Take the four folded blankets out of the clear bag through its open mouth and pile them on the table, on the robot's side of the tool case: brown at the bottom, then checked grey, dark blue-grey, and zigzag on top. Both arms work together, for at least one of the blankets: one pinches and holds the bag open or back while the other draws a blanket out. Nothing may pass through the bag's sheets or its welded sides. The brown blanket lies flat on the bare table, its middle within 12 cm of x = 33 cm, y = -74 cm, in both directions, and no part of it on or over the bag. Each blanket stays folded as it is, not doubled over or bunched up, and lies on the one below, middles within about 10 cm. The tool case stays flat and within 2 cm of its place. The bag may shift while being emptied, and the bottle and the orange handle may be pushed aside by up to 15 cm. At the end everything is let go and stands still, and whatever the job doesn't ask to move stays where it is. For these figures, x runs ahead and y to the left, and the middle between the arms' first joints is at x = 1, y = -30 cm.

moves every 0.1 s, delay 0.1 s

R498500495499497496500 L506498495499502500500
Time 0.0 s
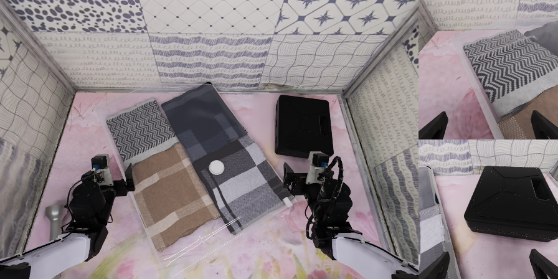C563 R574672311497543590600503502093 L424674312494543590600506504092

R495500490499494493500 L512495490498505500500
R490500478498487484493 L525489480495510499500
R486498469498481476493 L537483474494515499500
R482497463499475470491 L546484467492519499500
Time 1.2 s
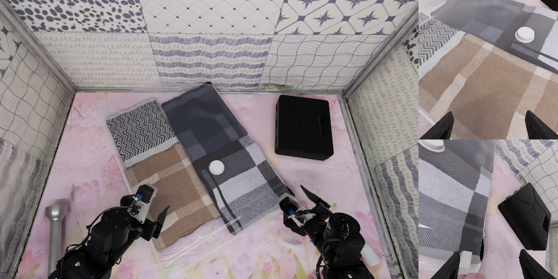C563 R561668285479552583560440553067 L464668281538564567586503448077

R480518451498466467494 L553507453488521507492
R481519450498466467492 L553508455489521508488
R484519450499466467494 L553507456490520508491
R485518452500467467492 L553504459492519508488
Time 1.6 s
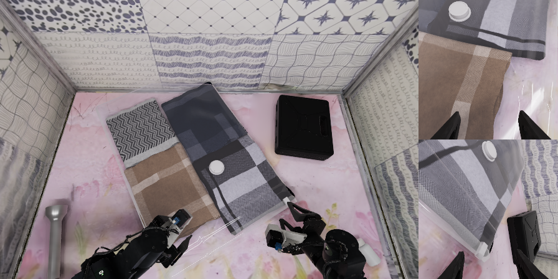C563 R553668272468556576519425563057 L483673263548575544567501426061

R488516453501468468495 L553503461493519508493
R492511463502474473495 L540500471496513506494
R497506473502481479500 L529499480497509504500
R502501486502490486500 L514496490498504502500
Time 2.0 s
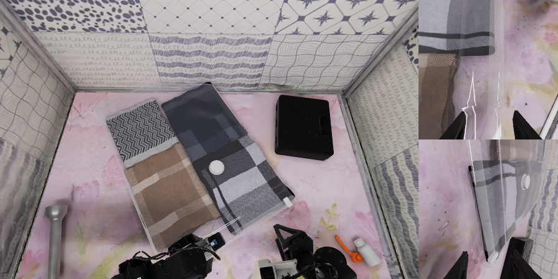C563 R547673259461565565476425561049 L498676250549583528549500413051

R503497494502495492500 L507495497
R503494499502498496500 L504494500
R501491500 L505494500
R500490501 L505493500
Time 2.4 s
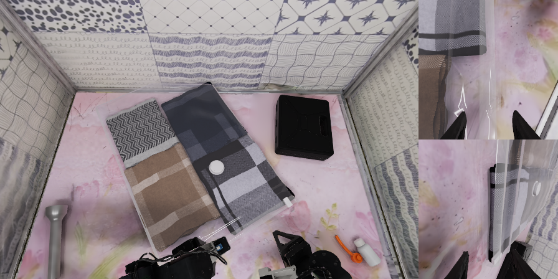C563 R548675256464569562466428560049 L500677248548584526548500412050

R499490501 L505493500
R499492501 L505494500
R500496500 L503497500
hold
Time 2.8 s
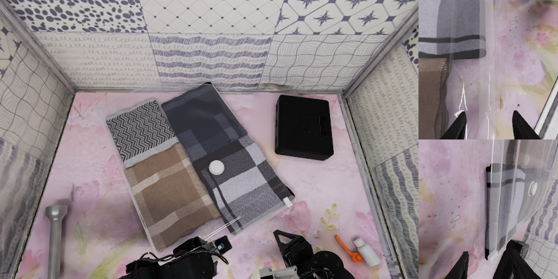C563 R548672257464568563465427559049 L501675249548583526548500412050

hold
hold
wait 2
L503504501
L505508502
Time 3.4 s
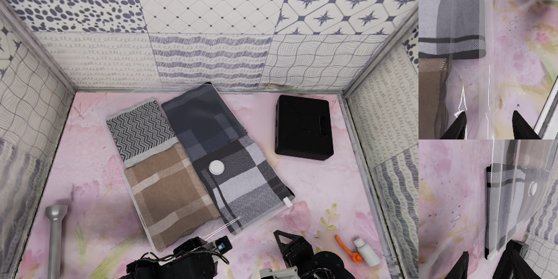C563 R548672257464568563465427559049 L501675249548584526548500412050

L510515505
L514519508501499498500
L518522510502499497500
L519523511502498496500
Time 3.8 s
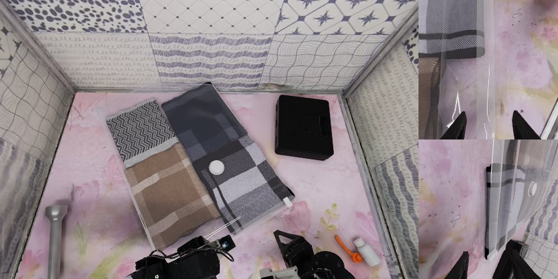C563 R548672257464568563465427559049 L503681249546585525548500412050

L517518510502498496500
L514512509502499496500
L510504507502499496460
L507499506502499496460
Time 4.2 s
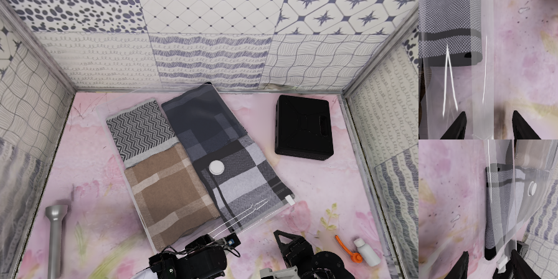C563 R548672257464568563465427559049 L507688251546585525548500412041

L504497505502499497469
L503498504501499498489
L503499501
L502500500
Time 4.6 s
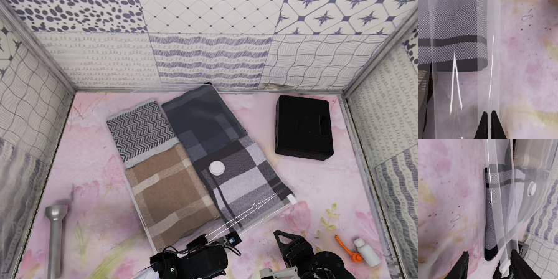C563 R548672257464568563465427559049 L508688252546584528550501413003

hold
hold
L501492500
L500484501
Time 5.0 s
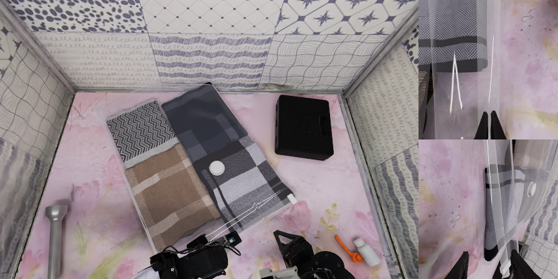C563 R548672257463568563465427559049 L508688252547584528550501413003

L499464503
L497445504
L495429506
L489425508
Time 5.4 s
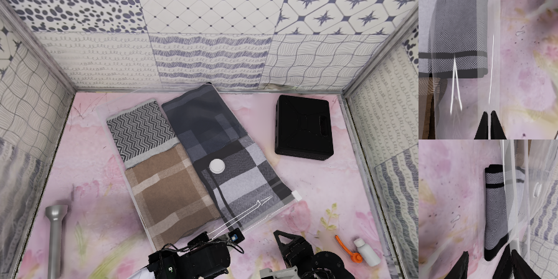C563 R548672257463568563465427559049 L510677254549583528550500413003

L482431508499502504497
L476436508498502506497
R493501497 L472439510498502507497
R487501493498499499500 L470439513498501507497
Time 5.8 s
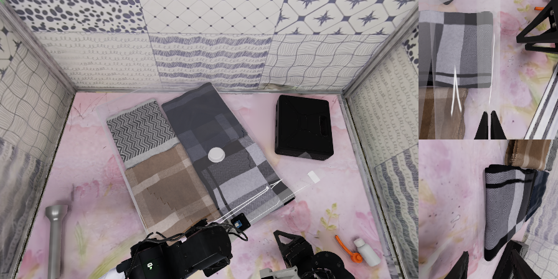C563 R547672256463568563465427558049 L510652259553580528550498413003

R474502486496499497500 L469438516499501507497
R467504484494501495500 L468439517499501507497
R457505479493503494500 L469446518498502507497
R453504480494506495500 L470455518497502509497
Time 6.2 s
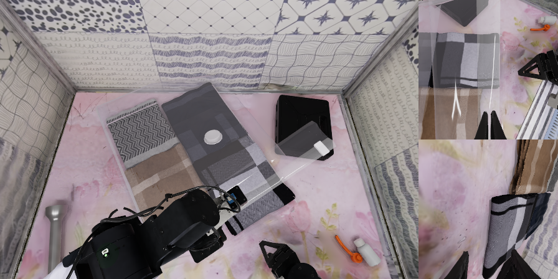C563 R536673249459574553454433558049 L506626267554579530550499414003

R446501485495509496500 L473473511496502509497
R441500490495511497500 L477484504496502509497
R437500503495513498500 L482498496496502508497
R435502512494514498500 L487504496497502507497
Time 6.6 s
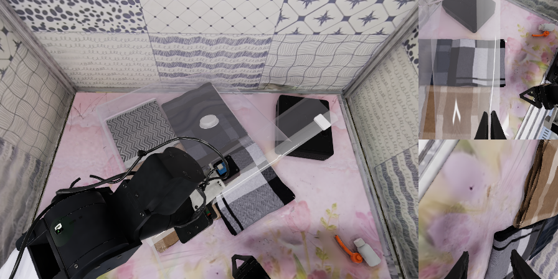C563 R517676241467583545446445564049 L501614273552580529550499413003

R437504523494515498500 L490507497498501505497
R440507528493515496500 L491505499499500504497
R456514531494512495500 L493503500
R471521530495508494500 L493502501
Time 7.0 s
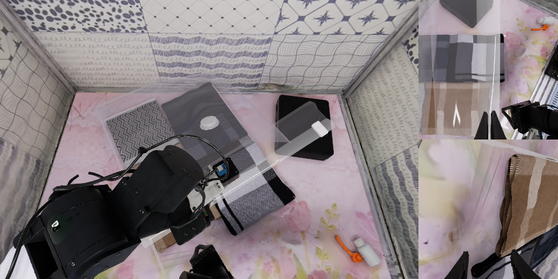C563 R492675249473586543455449573049 L500614272550582527549499413003

R490525522496504493500 L494501501
R498525517497502493500 L495501501
R502518509498500495500 L497500501
R503513504499499496500 L498499501
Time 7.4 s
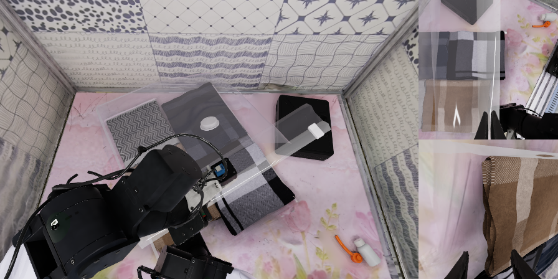C563 R486680257478588542459453578048 L499615272549583526549499413003

R504510501500499497500
R504509500500499496500
R505510500500499496500
R506510500500499495500
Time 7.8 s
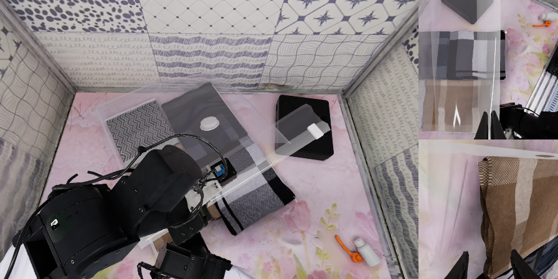C563 R485680258477588541459453578048 L498615272548584526549499413003

R506509500500499496500
R505507500500500497500
R505504500
R504504500
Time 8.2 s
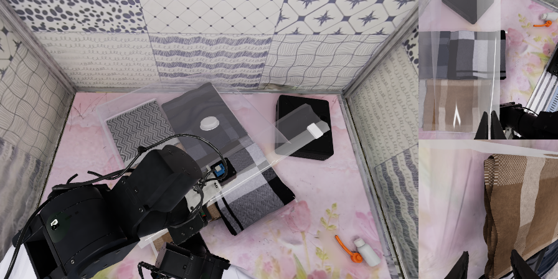C563 R486681258479589541457454578048 L498615272548584526549500413003

R504504499
R504503499
R504503499
R503502499
R503502500
hold
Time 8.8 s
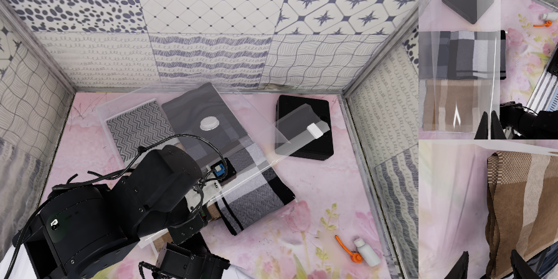C563 R486682258479589541457454578048 L498615272548584526549500413003

hold
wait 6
R498501504
R496502509
R492503515
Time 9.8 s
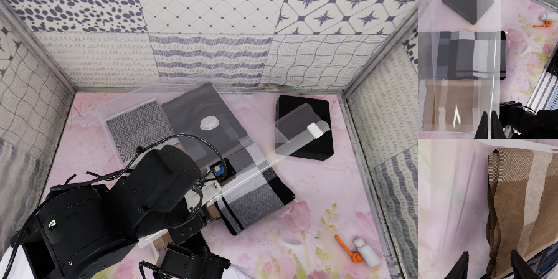C563 R487683258480589541457455578048 L498615272548583527549500413003

R487502520
R480498522
R477496523500499504500
R478496520500499504500
